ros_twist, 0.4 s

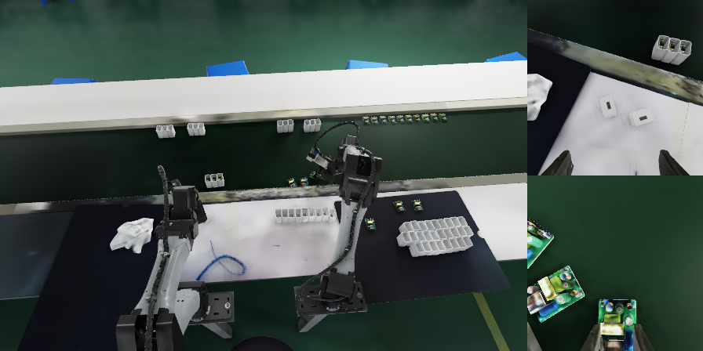R 501 -258 2, 31 49 -81, 84 -54 -1, 25. L 269 232 178, 62 22 -75, 33 -94 -1, 66. Camera -157 8 984, 56 -3 -83, -7 -100 -1

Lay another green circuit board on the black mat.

right_twist: {linear: {x: 0.005, y: -0.002, z: 0.085}, angular: {x: -0.05, y: -0.15, z: -0.02}}
right_gripper: {position: 0.000}
left_twist: {linear: {x: 0.000, y: 0.000, z: 0.000}, angular: {x: 0.00, y: 0.00, z: 0.00}}
left_gripper: {position: 0.067}
